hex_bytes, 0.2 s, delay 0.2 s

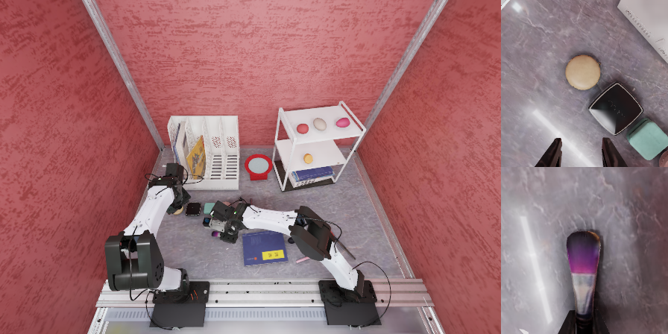R -101 867 321, -31 95 5, 19 1 98, 13. L -306 757 409, -25 94 24, 69 -1 72, 32. Camera 884, 0 78 63, 100 0 0

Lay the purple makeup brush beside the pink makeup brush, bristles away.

726A2F73B6C0800B84FFF800800800800800800A69
